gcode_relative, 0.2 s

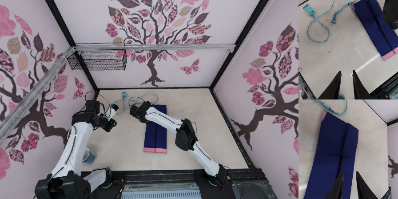R 362 5 98, 47 -45 -76, 4 -85 53, 29. L 281 279 173, 40 -29 -87, -58 -82 1, 29. Camera -55 59 799, 64 -1 -77, -2 -100 -1

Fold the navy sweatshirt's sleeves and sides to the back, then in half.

T1 G91 G1 X18.2 Y-10.0 Z-4.8 A0.5 B4.6 C10.7 S28.2
T2 G91 G1 X0.0 Y0.0 Z0.0 A0.0 B0.0 C0.0 S28.2
